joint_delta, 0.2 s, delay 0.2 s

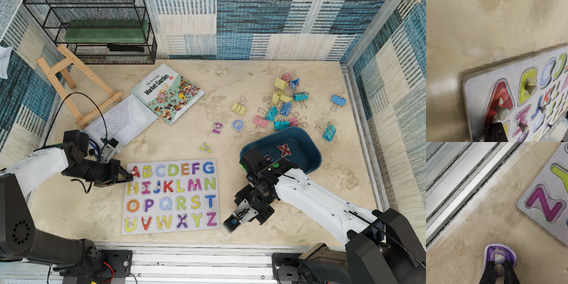R joints 34 87 46 -54 -30 -99, 129 -116 44, -35 37 -86, 74 67 -2, 8. L joints 10 97 47 -45 39 9, 249 244 18, 3 -63 -77, 6 -77 63, 0. Camera 47 -41 791, 40 2 -92, 2 -100 -1

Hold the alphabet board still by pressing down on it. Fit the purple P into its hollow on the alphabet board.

R494491502493501497493 L500507487513468497500
